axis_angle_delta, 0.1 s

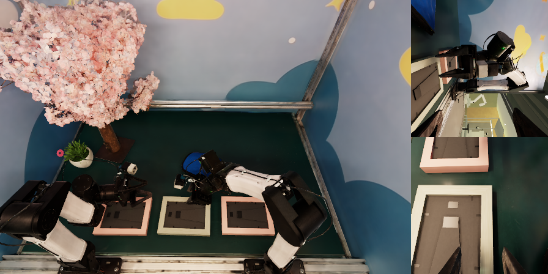R 237 -16 66, -2 64 -77, 100 -2 -4, 48. L 219 132 156, 11 -99 0, 2 0 100, 84. Camera -130 -75 868, 64 0 -77, 1 -100 0

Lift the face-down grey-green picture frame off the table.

right position: 0.8 0.8 -1.2; rotation: 0.62 -0.71 -0.35 2.3; gripper: 4.9
left position: 0.0 0.0 0.0; gripper: 8.4
